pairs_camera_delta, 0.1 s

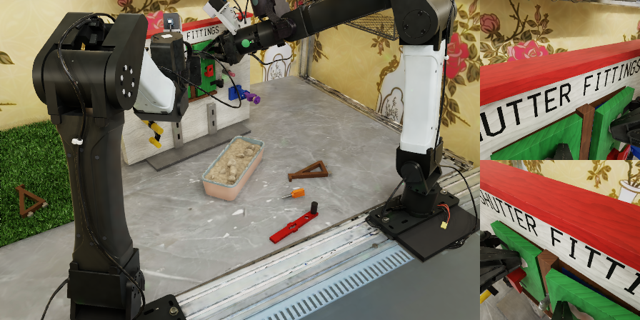R -82 -252 902, -91 18 37, 22 -54 81, 0. L -137 -234 869, -5 -57 82, 100 -3 4, 0. Camera 545, 0 -83 -56

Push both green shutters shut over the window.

R: position x=+0 y=-8 z=+6 rotation rx=+1.1 ry=+1.4 rz=+1.4 | L: position x=-1 y=+3 z=+5 rotation rx=-0.8 ry=+0.2 rz=+0.5
